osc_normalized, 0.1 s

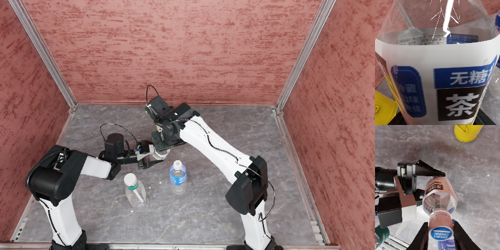R 324 19 229, 28 24 -93, 43 -90 -10, 30. L 362 54 109, 29 -93 -22, -91 -19 -36, 60. Camera -121 -62 886, 63 0 -77, 1 -100 1

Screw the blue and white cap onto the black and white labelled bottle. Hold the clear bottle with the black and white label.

[0.000, 0.000, 0.000, 0.000, 0.000, 0.000, 0.47, 0.000, 0.000, 0.000, 0.000, 0.000, 0.000, 0.58]
